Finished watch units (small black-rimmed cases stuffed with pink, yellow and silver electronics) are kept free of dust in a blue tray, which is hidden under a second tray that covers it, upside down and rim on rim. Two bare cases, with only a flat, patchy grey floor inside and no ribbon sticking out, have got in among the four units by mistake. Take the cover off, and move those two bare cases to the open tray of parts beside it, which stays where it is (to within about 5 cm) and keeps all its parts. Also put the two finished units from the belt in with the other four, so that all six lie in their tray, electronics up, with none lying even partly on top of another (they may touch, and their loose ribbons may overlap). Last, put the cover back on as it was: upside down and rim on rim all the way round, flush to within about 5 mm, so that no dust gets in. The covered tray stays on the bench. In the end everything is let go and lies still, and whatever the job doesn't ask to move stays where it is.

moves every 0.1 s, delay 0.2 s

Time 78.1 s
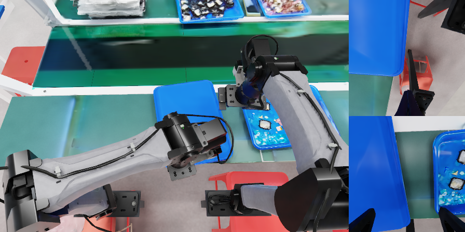C565 R551643324500598520600500499091 L505649276500600499524499403000

L505562494495504497500
L510548496497502494500
L512536496497502493500
L511521498497501492500
L507514499497501494500
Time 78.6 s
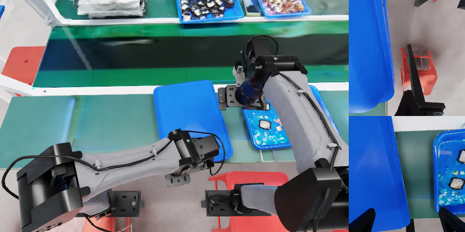C565 R551643324500598520600500499091 L502668274493600495518496402000

L501511499496501496500
L498510498496501497500
L496510497495501498500
L496510495495500499500
L497509494495500499500
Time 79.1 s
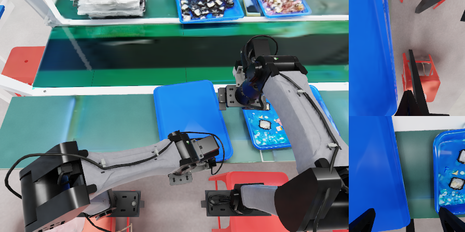C565 R551643324500598520600500499091 L505671275498600497516497401000

L497508493495500499500
L497508493495500499500
L497508493495500499500
L497506495496500499500
L499504497
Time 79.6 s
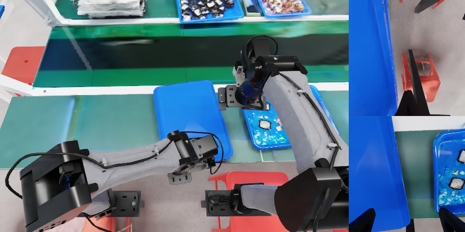C565 R551643324500598520600500499091 L504672275498600496515496401000

L500502498
hold
hold
hold
hold
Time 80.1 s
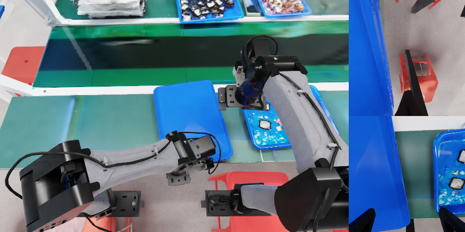C565 R551643324500598520600500499091 L504673274499600492515493401000

L499500501
L499500502
L498500505
L496499507
L496499509
L495500509
L496500506
L497500505
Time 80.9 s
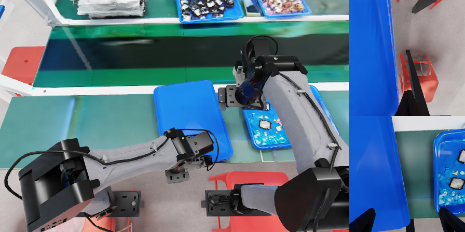C565 R551643324500598520600500499091 L503673276500600492516493402000

L497500504
L497500504
L497500504
L497500504
L497500504
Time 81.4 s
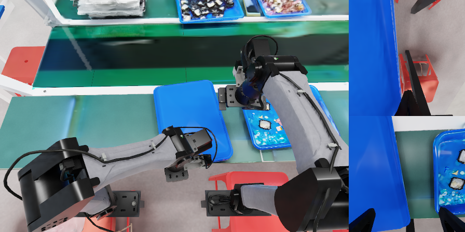C565 R551643324500598520600500499091 L503673276501600491515491402000

L498500503
L498500503
L498500503
L498500503
L498500503
L498500503
L498500503
L498500502
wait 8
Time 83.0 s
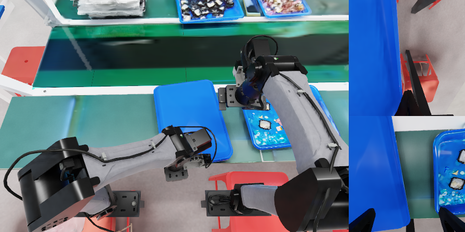C565 R551643324500598520600500499091 L502673277500600491515491402000

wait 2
L502499497
L504498493
L506494488
L509490483
L509468485500499499500
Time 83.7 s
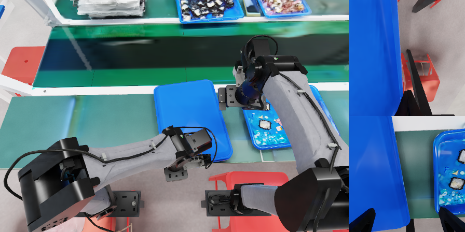C565 R551643324500598520600500499091 L502673277499600493515493401000

L510447486500499497500
L509426489501498496500
L503415488501498496500
L497431485499499498540
L491452483497499500540
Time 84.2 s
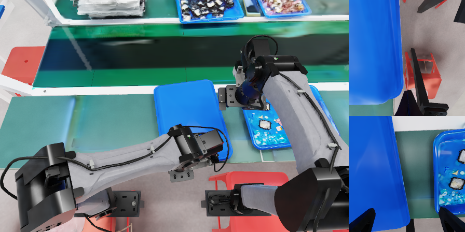C565 R551643324500598520600500499091 L506660277498600501515501401000

L489476481494500502540
L493485483494500500540
L499488485495500497540
L503489486495500496526
L505489487495500495510
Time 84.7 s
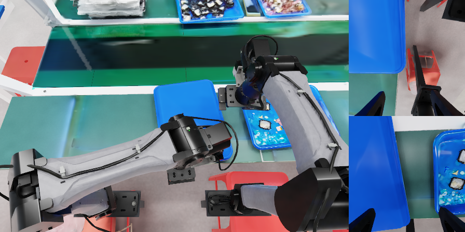C565 R551643324500598520600500499091 L504647277495600503516504401065

L506489487496500494500
L505491488496500494500
L504494489496500495500
L503496492496500497500
L503498494497500498500
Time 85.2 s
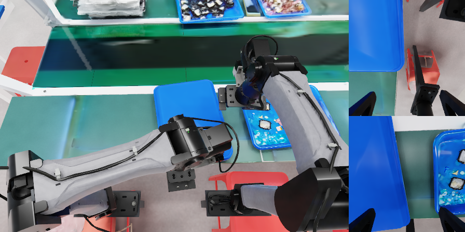C565 R551643324500598520600500499091 L504645275496600503516503401091

L502500497
L501501498
hold
hold
hold
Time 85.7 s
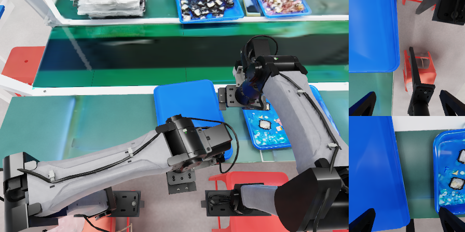C565 R551643324500598520600500499091 L504644274498600500516500401091

hold
hold
hold
hold
hold
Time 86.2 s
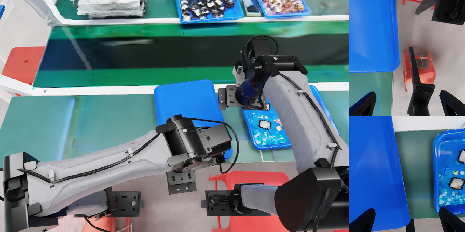C565 R551643324500598520600500499091 L504644273498600499516500401091

hold
hold
hold
hold
hold
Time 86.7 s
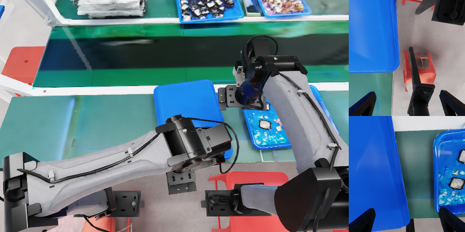C565 R551643324500598520600500499091 L504644273498600499516500401091

hold
hold
hold
hold
hold
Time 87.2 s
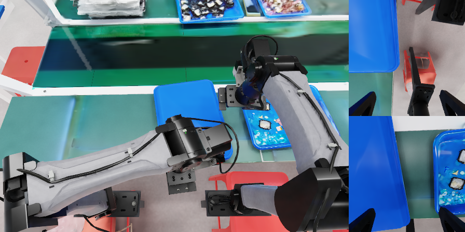C565 R551643324500598520600500499091 L504644273498600499516500401091

done
